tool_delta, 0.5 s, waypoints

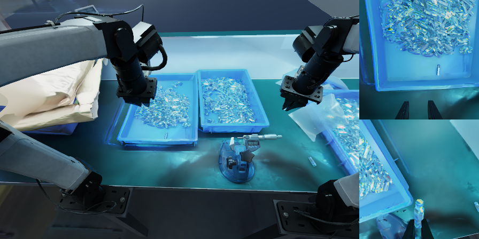R 331 403 386, -3 99 11, 88 8 -47, 9. L -125 370 385, 2 97 25, 100 1 -9, 24. Camera 542, -3 76 65, 100 4 0

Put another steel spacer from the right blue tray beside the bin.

R442606540492526441491 L499501500499500499501
